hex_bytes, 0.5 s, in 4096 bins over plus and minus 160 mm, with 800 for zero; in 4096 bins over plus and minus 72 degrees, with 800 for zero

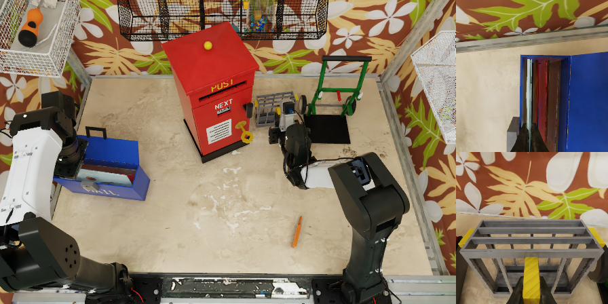R 151 762 515, -15 23 96, 99 0 15, 12. L -428 677 297, -38 93 1, 12 4 99, 4. Camera 855, -1 89 45, 100 2 0

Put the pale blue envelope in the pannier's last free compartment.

800800800800800800FF67F68058A07F97D2806FFF
